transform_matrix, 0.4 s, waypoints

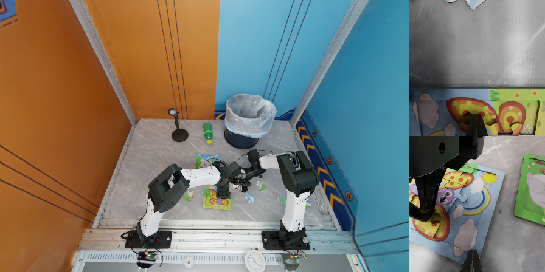R 271 -92 19, -20 80 -57, 97 24 0, 0. L 206 -55 21, -3 -23 -97, -99 10 1, 0. Camera -122 48 897, 64 1 -77, 1 -100 -1
right matrix: -0.138 0.971 -0.197 0.271 0.555 0.240 0.796 -0.092 0.820 0.000 -0.572 0.019; gripper: 0.000
left matrix: -0.098 -0.995 -0.029 0.206 -0.968 0.103 -0.228 -0.055 0.229 0.006 -0.973 0.021; gripper: 0.000

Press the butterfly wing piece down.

right matrix: -0.130 0.971 -0.202 0.267 0.610 0.239 0.756 -0.099 0.782 -0.025 -0.623 0.006
left matrix: -0.111 -0.994 0.019 0.214 -0.947 0.100 -0.304 -0.066 0.300 -0.052 -0.952 0.058
